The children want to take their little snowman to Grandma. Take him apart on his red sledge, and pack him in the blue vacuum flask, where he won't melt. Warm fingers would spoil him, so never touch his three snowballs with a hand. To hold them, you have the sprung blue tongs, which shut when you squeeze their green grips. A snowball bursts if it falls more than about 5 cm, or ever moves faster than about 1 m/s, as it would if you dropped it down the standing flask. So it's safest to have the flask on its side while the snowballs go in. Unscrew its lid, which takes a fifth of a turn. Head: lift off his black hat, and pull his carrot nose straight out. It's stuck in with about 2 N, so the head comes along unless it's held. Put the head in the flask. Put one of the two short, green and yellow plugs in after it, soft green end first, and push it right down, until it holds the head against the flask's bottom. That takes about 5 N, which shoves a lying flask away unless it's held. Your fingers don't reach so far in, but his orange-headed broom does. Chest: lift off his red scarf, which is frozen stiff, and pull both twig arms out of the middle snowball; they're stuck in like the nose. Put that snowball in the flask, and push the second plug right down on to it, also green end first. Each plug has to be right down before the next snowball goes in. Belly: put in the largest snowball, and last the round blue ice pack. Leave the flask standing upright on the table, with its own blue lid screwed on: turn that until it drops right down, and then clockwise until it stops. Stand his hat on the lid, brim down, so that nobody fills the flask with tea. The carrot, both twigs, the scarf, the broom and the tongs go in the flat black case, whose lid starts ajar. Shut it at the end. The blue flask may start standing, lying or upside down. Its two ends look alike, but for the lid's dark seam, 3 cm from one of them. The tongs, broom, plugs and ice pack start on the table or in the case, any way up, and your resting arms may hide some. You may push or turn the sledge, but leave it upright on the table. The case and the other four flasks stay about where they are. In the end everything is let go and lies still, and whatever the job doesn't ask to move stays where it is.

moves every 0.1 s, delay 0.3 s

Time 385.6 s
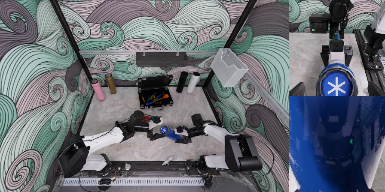C550 R552702326424565501501499600065 L529669325595531502502499400084

L469473502504504504500
L466489504502504509500
L469521505497503517500
L471543508493502522500
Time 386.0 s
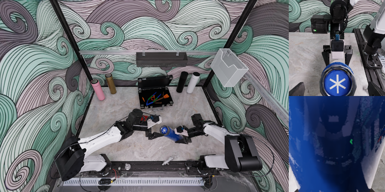C550 R552702326424565501501499600065 L525660327595530503502503400084

L478541505493502519500
L477539506494502519500
L474535508496501519500
L469533513497500521500
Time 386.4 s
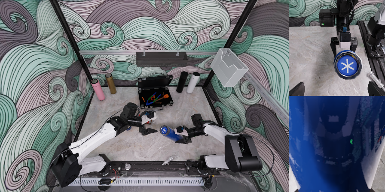C550 R552702326424565501501499600065 L516665331589545504503502400084

L466535514498501522500
L464536513498501524500
L463536511497502524500
L462535510497502524500
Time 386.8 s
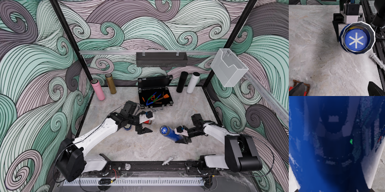C550 R552702326424565501501499600065 L509673335579561503503501400084

L461535510497502524500
L461535510497502524500
L461534510497502524500
L461533511497502524500
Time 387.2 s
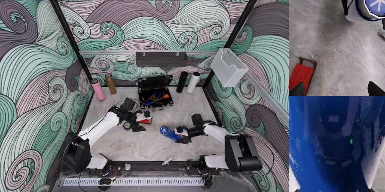C550 R552702326424565501501499600065 L499682340564577503503501400084

L460532511497502524500
L460531511496501524500
L459531511496501524500
L459531511496501524500
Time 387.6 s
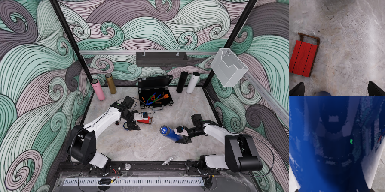C550 R552702326424565501501499600065 L489690345545589502502501400084

L462529510496501522500
L469522506496500518500
L473519504497500515500
L476516502497500513500
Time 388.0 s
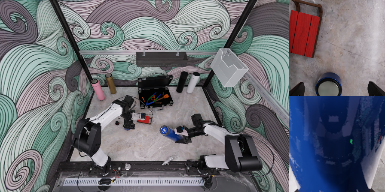C550 R552702326424565501501499600065 L479698351525597501501501400084

L478515502496500512500
L480515501496500511500
L483513500496499509500
L484511499496499508500
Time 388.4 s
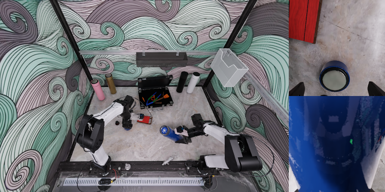C550 R552702326424565501501499600065 L473702353513599502501502400084

L485511499496499507500
L486511499495499507500
L486511498495499507500
L488510497495499506500
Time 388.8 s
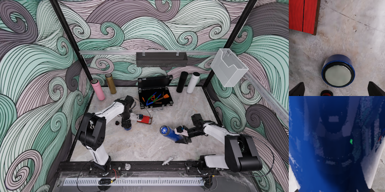C550 R552702326424565501501499600065 L470704355506600502500502400084

L489509495495499504500
L491507494495499503500
L493507494495499502500
L494507493495499502500
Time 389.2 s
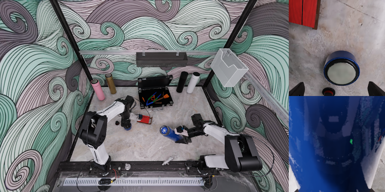C550 R552702326424565501501499600065 L468705356501600502500502400084

L494507493495500502500
L495506494495500502500
L496503494497500501500
L498501496
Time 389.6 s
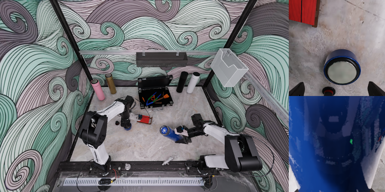C550 R552702326424565501501499600065 L467706356500600501501501400084

L499500498
hold
hold
L501508498
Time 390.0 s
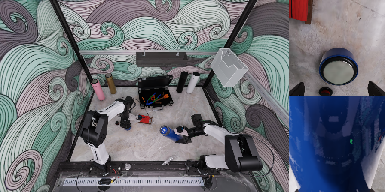C550 R552702326424565501501499600065 L466707355499600499501499400084

L502516497
L502517497
L503518499
L503517502
L503518502
L503517501
